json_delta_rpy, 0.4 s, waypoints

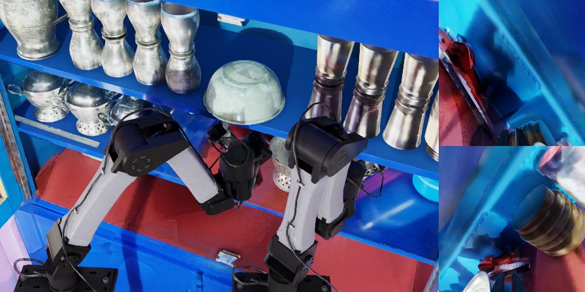R 307 -376 129, 99 -13 -5, -11 -58 -81, 7. L 353 -172 139, 98 -20 3, -14 -57 81, 8. Camera -654 -126 1013, 74 3 -67, 4 -100 0

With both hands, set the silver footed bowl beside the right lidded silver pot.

{"right": {"position": {"x": 41.4, "y": 170.8, "z": 3.6}, "rotation": {"roll": 1.8, "pitch": -0.5, "yaw": 11.6}, "grip": 0.00}, "left": {"position": {"x": -7.7, "y": 164.6, "z": 8.3}, "rotation": {"roll": 1.9, "pitch": 1.3, "yaw": 8.4}, "grip": 0.00}}
